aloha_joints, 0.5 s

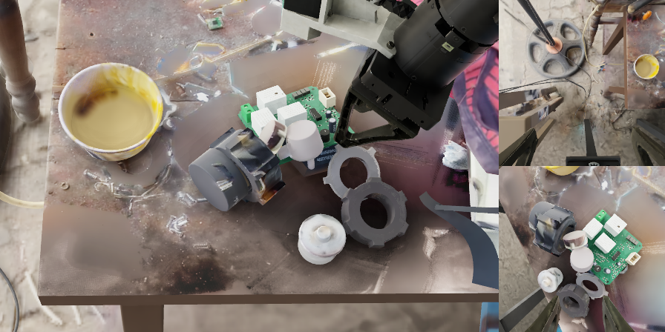R joints -1 112 89 -72 -23 -63, 346 -171 93, -9 38 -92, 86 -43 -26, 43. L joints 12 77 98 -84 6 10, 275 269 305, 46 -1 -89, 0 -100 1, 93. Camera 1 -12 712, 44 -10 -89, -4 -99 9
[0.205, 1.347, 1.719, -1.474, 0.098, 0.181, 1.00, -0.011, 1.955, 1.545, -1.260, -0.396, -1.104, 0.46]

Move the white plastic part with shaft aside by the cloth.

[0.205, 1.347, 1.719, -1.474, 0.098, 0.181, 1.00, 0.001, 1.987, 1.577, -1.262, -0.433, -1.185, 0.46]
